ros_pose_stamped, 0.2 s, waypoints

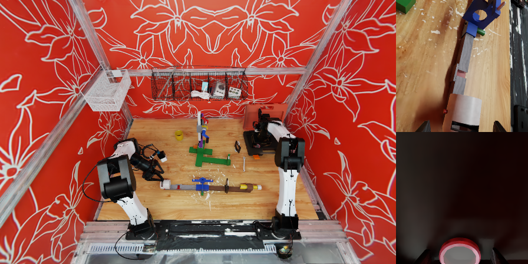R 484 -326 17, 10 1 -99, 1 -100 -1, 55. L 233 258 105, -19 -71 -67, -89 -16 43, 59. Camera -138 59 881, 65 1 -76, 0 -100 -1
right_pose: {position: {x: 0.4842, y: -0.3258, z: 0.0172}, orientation: {x: -0.999, y: -0.006, z: -0.051, w: 0.004}}
right_gripper: {position: 0.0554}
left_pose: {position: {x: 0.2330, y: 0.2585, z: 0.1049}, orientation: {x: 0.751, y: -0.523, z: 0.136, w: 0.381}}
left_gripper: {position: 0.0592}

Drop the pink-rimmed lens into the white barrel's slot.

right_pose: {position: {x: 0.4864, y: -0.3258, z: 0.0184}, orientation: {x: -0.999, y: -0.005, z: -0.052, w: 0.003}}
right_gripper: {position: 0.0153}
left_pose: {position: {x: 0.2329, y: 0.2586, z: 0.1048}, orientation: {x: 0.751, y: -0.523, z: 0.136, w: 0.380}}
left_gripper: {position: 0.0600}
